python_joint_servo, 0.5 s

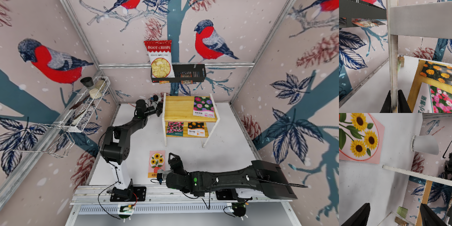R joints 86 91 49 -6 51 -50, 157 51 125, 80 37 -47, 43 20 88, 66. L joints -10 113 73 40 57 0, 486 79 244, 40 -92 0, -92 -40 0, 8. Camera -52 63 796, 65 0 -76, -1 -100 0
right.servo_j([1.507, 1.586, 0.847, -0.098, 0.884, -0.867])
right.gripper.move(0.066)
left.servo_j([-0.169, 1.975, 1.281, 0.696, 0.990, -0.003])
left.gripper.move(0.008)

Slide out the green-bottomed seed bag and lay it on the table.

right.servo_j([1.379, 1.519, 0.705, 0.224, 1.004, -1.074])
left.gripper.move(0.003)
